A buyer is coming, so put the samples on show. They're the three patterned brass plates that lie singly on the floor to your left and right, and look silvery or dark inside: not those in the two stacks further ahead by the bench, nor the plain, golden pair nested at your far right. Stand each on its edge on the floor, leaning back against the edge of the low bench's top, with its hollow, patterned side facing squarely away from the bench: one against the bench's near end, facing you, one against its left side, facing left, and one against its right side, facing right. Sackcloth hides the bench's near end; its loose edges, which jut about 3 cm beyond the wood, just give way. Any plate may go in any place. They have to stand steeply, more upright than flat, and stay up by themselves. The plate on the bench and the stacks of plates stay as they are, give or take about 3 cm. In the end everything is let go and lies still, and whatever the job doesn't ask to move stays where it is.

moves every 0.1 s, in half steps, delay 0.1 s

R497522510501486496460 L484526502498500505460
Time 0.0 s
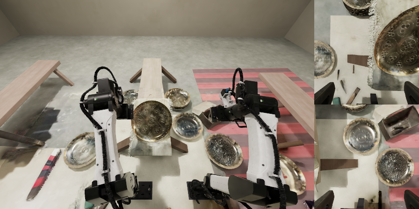C549 R579627339498589546600500503094 L458626341499588548600499503094

R496546518504474492460 L468550505495502510460
R497546520504472492461 L463550505495502510461
R492542526511464490481 L456544508501504515481
R491534533519458489490 L451542511504506518490
R489530529518464491500 L456536508504506518500
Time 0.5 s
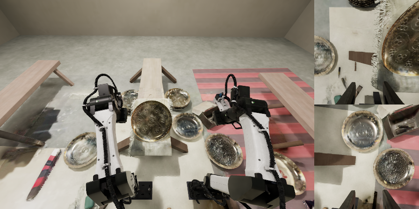C549 R579638341496591541599497516036 L453638341498591541600501503037

R488532532518460491500 L452538509505506519500
R488534536520458491500 L448538510508508521500
R488530530518462491500 L456534508507506519500
R487536528520460491500 L453538506505506519500
R488538532522456490500 L450540510508508521500
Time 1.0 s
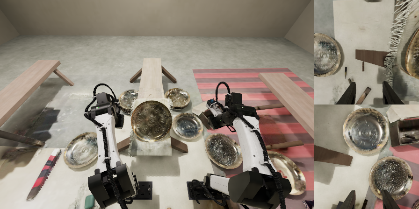C549 R578650344493591542593491536036 L446650342492592538600508501036

R486532526521462492500 L453532506507506519500
R488534530521460492500 L451536505505506519500
R488538532523458492500 L448538508506508521500
R489534528521462492500 L453536506505506519500
R489540528521460492500 L451542505503506520500
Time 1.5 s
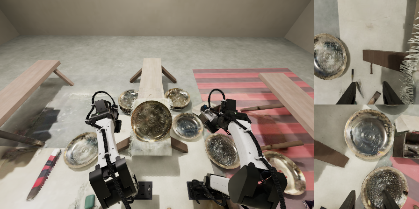C549 R577662347488589544582484555036 L438662341486592537599515499036

R488546532520458491500 L448546508503506520500
R489542528517464494500 L451542507502506518500
R488550526516462492500 L448550504501506519500
R486556526518458491500 L446556505501508521500
R487550524517462494500 L453548504500506517500
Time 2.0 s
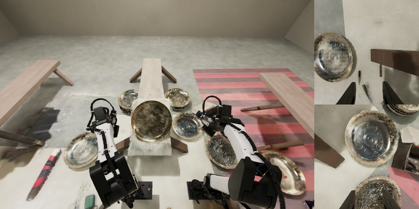C549 R575672349484587546567475570036 L431672340479591537597523497036

R487554522517460494500 L450552503501506519500
R485554524521458492500 L444552505501506521500
R486548520517464494500 L449546501501506519500
R485552518517462494500 L449552499499506520500
R486554520521460492500 L445552501501506521500
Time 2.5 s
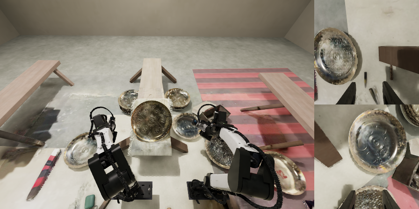C549 R574685351480586546549468581036 L424685339474590534595530494036

R485546516519464493500 L451546501501506519500
R483552512519462493500 L449552495501506521500
R485552516521458492500 L445552496502508523500
R483546512517464494500 L452544496501506521500
R484550508517462494500 L449546495499506522500
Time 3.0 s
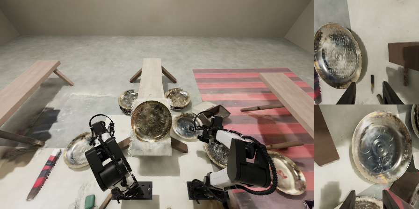C549 R572697351475585547529460587036 L417698336467589533592537491036

R484542510521464494500 L451538499502506523500
R481544507519464495500 L451542494502506523500
R485530505515472499500 L463528497502504518500
R488520507515476499500 L464518500502504518500
R488516507515478499500 L465512502504504516500
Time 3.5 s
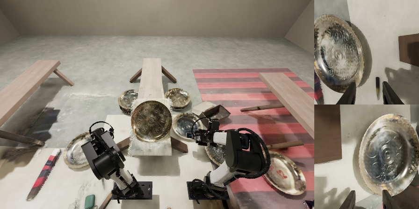C549 R570706351472583547511454588036 L412707334461586533589544488036

R487522498511480500500 L469516496501502515500
R486524497507482502500 L475520490498502511500
R486520497507484502500 L478516493500502511500
R489516498506486504500 L478514493500502511500
R488516496506486504500 L478512493499502509500
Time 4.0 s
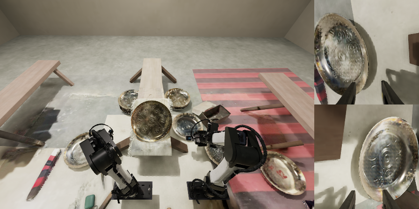C549 R570710352471582549501449586036 L408711333457584534586549487036

R487516494504486505500 L480514492499502509500
R487516492504488505500 L481512494499502509500
R489510493502490506500 L485510495498502507500
R489506493502492506500 L488504496
R489504493500494506500 L490500495
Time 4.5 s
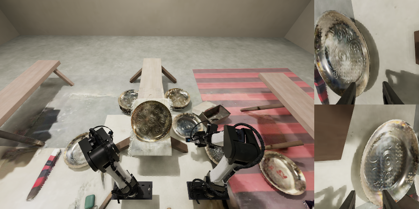C549 R569712352470582549496447585036 L407713332455583534585552486036

R489504493500496506500 L492500495
R489504493500496506500 L492502495
R491504493498496507500 L494502494
R494504494 L494502494
R497502497 L496504495
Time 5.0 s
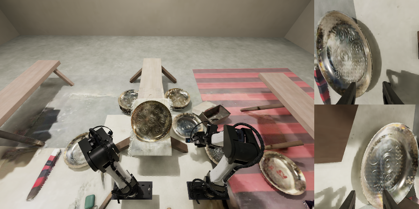C549 R568713352467581549495447584036 L406713332454582534584553486036

L499504496
hold
hold
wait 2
R505528509 L486526503
R506554517 L474550505
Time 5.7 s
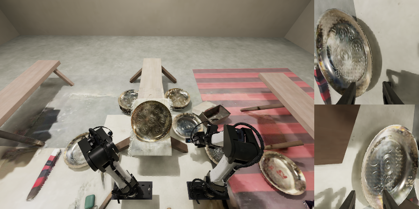C549 R568713351466580548495447585036 L405714332454582534583553486036

R510566526 L466564506
R511538536509500497500 L466534517506500504500
R512516555518500496500 L457510533512502509500
R510508558518500496500 L456502537514504510500
R507514555514500497500 L458510532511504507500
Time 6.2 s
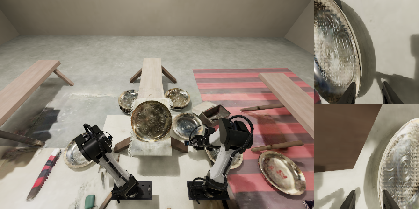C549 R568726351465582544496451587036 L402726329454584529585551485036

R503514544509500497500 L471514525508504504500
R501510538509500497500 L476510528507504502500
R500506536509500497500 L478506527509504501500
R502506533508502497500 L480504526509504501500
R501506532508502497500 L482506521509504501500
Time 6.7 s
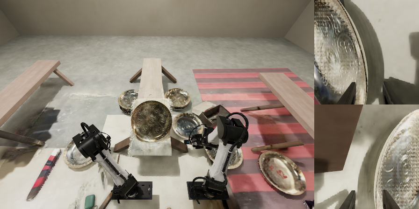C549 R569730356465582546496449586036 L398730330453583529584553486036

R500508530506502498500 L485508523508506499500
R499506528 L485506523508506499500
R499502526 L487500524508504499500
R497496522 L491494522506504500500
R497496520 L493494522506504500500
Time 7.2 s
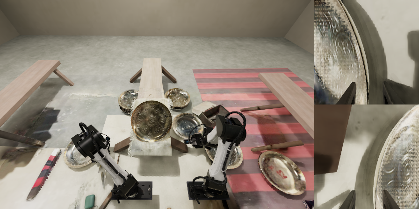C549 R569732357465581547496448586036 L396732330453583530584553486036

R496496518 L495494521506504500500
R496496518 L495494521506504500500
R499496515 L498496518506504500500
R501498508 L500498513
R503502503 L503500508
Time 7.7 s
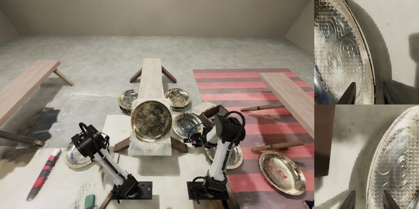C549 R569731360465580549496447585036 L395731332453582532583553487036

R504502501 L501500504
R504502501
hold
hold
hold
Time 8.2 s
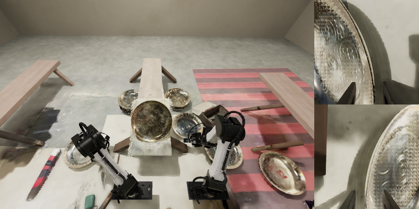C549 R569731360466580549496447585036 L395732333453582533584553487036

hold
hold
R499500498500498500464 L500500500500500500464
R499500498500498500464 L500500500500500500464
R499500498500498500486 L500500500500500500486
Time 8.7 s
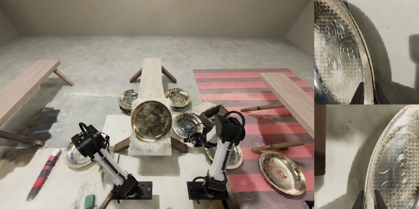C549 R569731360466580549495447584008 L395732333453582534584553487009

R500502494
R498502494
R498502494
R498502494
R498502494
R491456493497502503498 L500468500
R484410491492504503498 L501436502499500498496
R467368486486512503498 L510412516498500490496
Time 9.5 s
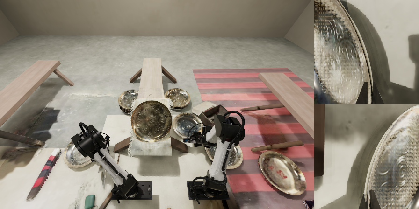C549 R569730360467581548495448585003 L395731333454582533584552487005

R453344487482518502498 L514394533501498485496
R453336506486524503498 L513388555504496482496
R464334524491530503498 L513384572508494480496
R487344541494540500498 L516382579509494478496
R501350549496544499498 L519382576511492477496
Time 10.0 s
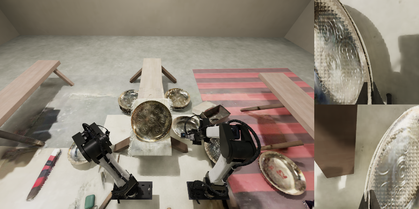C549 R561711350470591529509473596002 L402721337470591528592535482005

R507362549497546499498 L522382571511488477496
R504370545497546499498 L524382566511486477496
R493374541496544501498 L528382564508486476496
R485374542499544503498 L531382563508488476496
R480380544499544504498 L533382562508488476496
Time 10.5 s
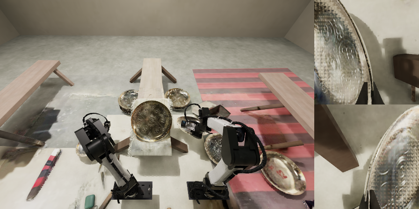C549 R561696352476595518538492592002 L410709348490596525598514485005

R478390544500544506498 L534388560508488474496
R475406543496544508498 L539398556507488472496
R471422543493544511498 L544408550504488469496
R466438542490544514498 L549422546500488466496
R461446538490544519498 L556430542499488462496
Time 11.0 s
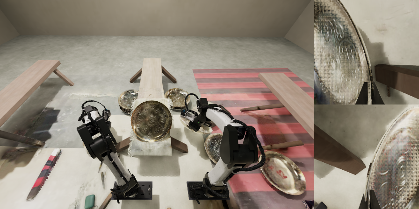C549 R557683356475596513563506578002 L417694360506596528599497489005

R455444540491542522498 L559430538499488462496
R452440543494542525498 L561424539501490461496
R448438551498542529498 L562420541501490461496
R446436551498540530498 L563418543503490461496
R444436552500540534498 L566418540502490459496
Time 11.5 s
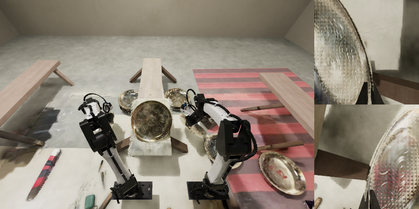C549 R551680360466594507580525554002 L425685369525593527597476494005

R443434553500538536498 L571420536501492455496
R441432555501538538498 L574420533500492453496
R440428562502538542498 L577420530499492451496
R438424569507538542498 L580418528499492451496
R439420573509536543498 L582416526497492450496
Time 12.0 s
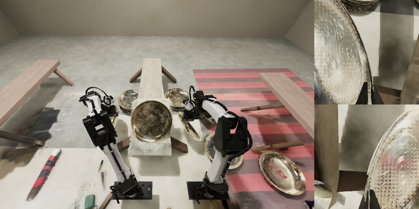C549 R544677366453588509586544527002 L433677378542586529590458496005

R449426563515524535498 L567428514498494458496
R449424565517522536498 L565432510498494458496
R449426565519520534498 L562436505496494461496
R449426565519518534498 L560436506496494461496
R455428557519512529498 L553440504498496467496
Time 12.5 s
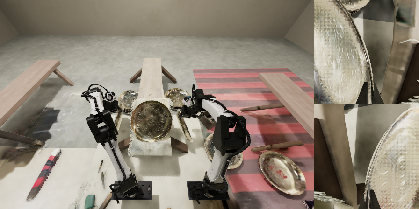C549 R539674372443581516582557506002 L441672383554579529583444499005

R455428552521508529498 L551442501498498467496
R455428551523506528498 L550444497497498467496
R455430551525506527498 L547446496497498467496
R454432549524504525498 L549448495495498470496
R455436546522502526498 L549446495495498470496
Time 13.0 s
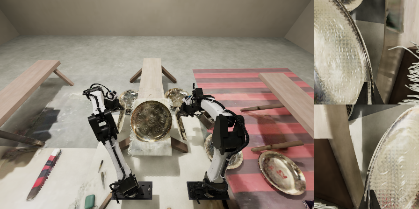C549 R537673377439576521577563496002 L444671385560575528578438499005

R456440544522502526498 L549446495497496467496
R457440539522502524498 L547446494497496469496
R461438533523498522498 L542446491498496471496
R463438528524494519498 L539450490497496474496
R466442523523492517498 L535450491497496475496
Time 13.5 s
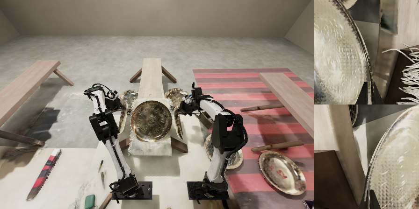C549 R535672381436573525573567491002 L446670386563573527576435499005

R467444520523492515498 L535450491497496475496
R467444520524492515498 L535450490497496475496
R467444520524490515498 L535450490497496475496
R471446519524490513498 L533452490498498477496
R478450516519492512498 L527460492499498481496
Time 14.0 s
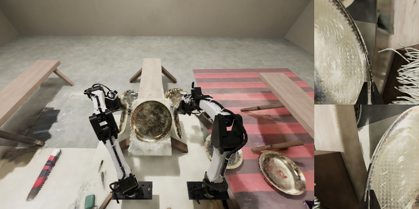C549 R533671382434570526571570493002 L448668386565571527573432501005

R490458512515496507498 L521470492499498485496
R498464511514498503498 L513482495498498490496
R502470510511500500498 L507488495
R503472508508500499498 L503490497
R502474506508500499498 L501492497
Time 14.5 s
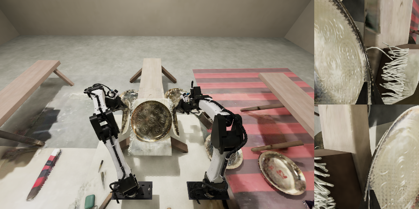C549 R530669383430566527568573497002 L451665385570566527568427502005

R501478504506500500498 L499494496
R502484499 L499494496
R502492499 L499494496
L499494496
L499494496
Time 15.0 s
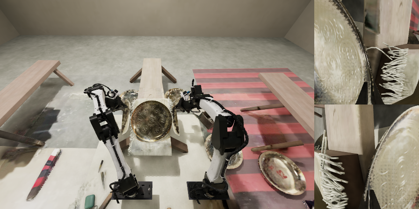C549 R530666384430565529568573500002 L451665385570566527568427502005

L501494497
L501494497
L501496497
L499494498
L501496497
R491522505499504503498 L512510498499502498496
R481540511500506506498 L521524499498504494496
R481542511500506506498 L519526499498504494496
R479554506498504505498 L519536506
R479558501494504502498 L517540511506502498496
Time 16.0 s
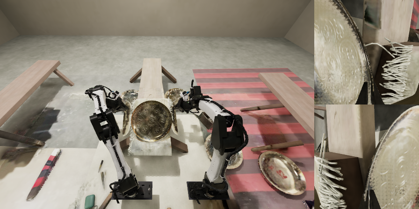C549 R529667385429564531567574501002 L453667384572565524566425504005

R481564501494504502498 L513544512508500499496
R484566502494504500498 L509536518511500502496
R488566502494504500498 L504526522514498503496
R492566503494504500498 L503520525514498503496
R495568504493504498498 L502520523511498502496
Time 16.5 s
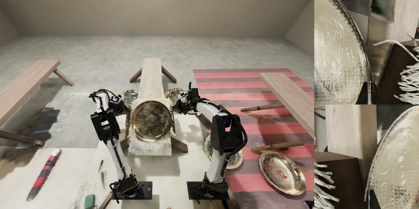C549 R526670384428562532566575501002 L456673382573564522565424505005

R494572502491504499498 L501522521510498503496
R494574502490504497498 L502526518509500501496
R496576499489504498498 L502524516509500501496
R496574499489504498498 L500518517509500501496
R498574501489504498498 L500514517509500501496
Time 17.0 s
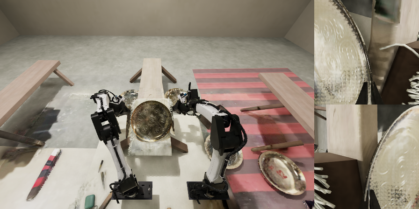C549 R525671385428561533565576503002 L456675383573564523565424505005

R498572501489504498498 L500514517509500501496
R498572501488504496498 L500514517509500501496
R499572498486504497498 L499514515507500502496
R499572498486504497498 L499514515507500502496
R501566496488504496498 L501514515507500502496
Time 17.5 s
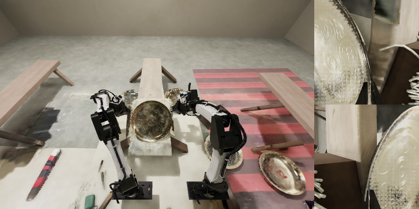C549 R525673385428561533565576502002 L456675383573564524565424505005

R503548497490504497498 L498514513507500502496
R503520501 L500512511505502502496
R503506503 L498512511505502502496
R503506503 L498512511505502502496
R503506503 L497512510505502502496
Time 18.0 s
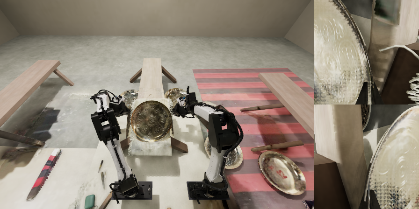C549 R524679384428563531565576498002 L457675383573563525564424505005

R503506501 L497512510505502502496
R503506501 L497512510505502502496
R503506501 L497510510505502502496
R503506501 L497510510505502502496
R503506501 L497510510505502502496
R503506501 L498510505
R503506501 L495506491
R503506501 L495506491493500498496
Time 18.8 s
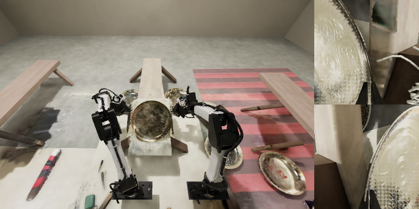C549 R525679385428563531565576498002 L457676385572563527566425501005

R503506501 L497506491
R503506501 L497506491
R503506501 L499506492
R503506501 L499506492
R503506501 L499506492
R503506501 L500506494
R503506501 L500506494
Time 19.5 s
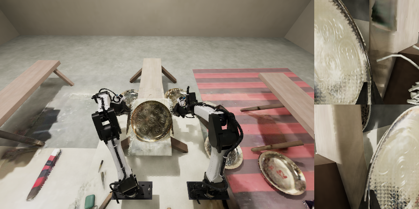C549 R525679385428563531565576498002 L457676385573563526566425500005

R503506501 L501506496
R503506501 L501506496
R503506501 L501506496
R503506501 L501506496
R503506501 L501504496
R503506501 L501504496
R503506501 L501504496
R503506501 L501504496
R503506501 L501504496
R503502501499500498529 L501502496497498499527
R503500501499500498529 L501500496497498499527
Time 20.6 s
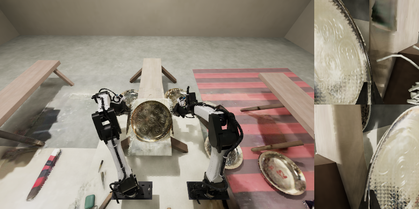C549 R525679385429562532565576499007 L457676385573563526565424500008

R507498495497500499520 L494496496498496501520
R511502483490500497500 L488492496499496504500
R522494479489502498500 L473482495505490507500
R534484477489504498500 L460472495509486507500
R557474471490506497500 L447458494512480509500
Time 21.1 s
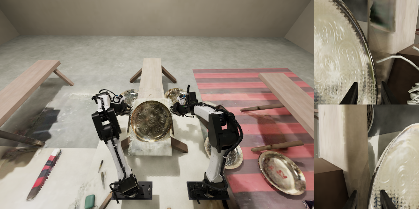C549 R525677388429560536565576503030 L457677385575560527562422501031

R581464466490508497500 L437434495519478510500
R596454459492510496500 L430422496523478515500
R594464442489508498500 L427420492523480517500
R589480429484506497500 L433422484520482514500
R584500421480504499500 L443428478515486512500
